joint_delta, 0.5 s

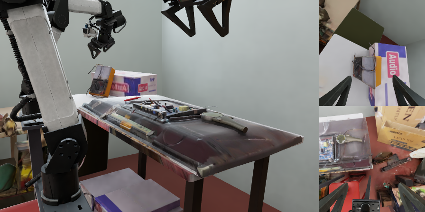R joints -12 78 99 -83 -6 -12, 280 -352 307, 49 1 -87, 2 -100 0, 94. L joints 27 115 114 -71 -37 -93, 348 599 213, -5 65 -76, 82 46 34, 79. Camera -66 -819 296, 45 86 -24, 88 -47 0

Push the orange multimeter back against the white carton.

done
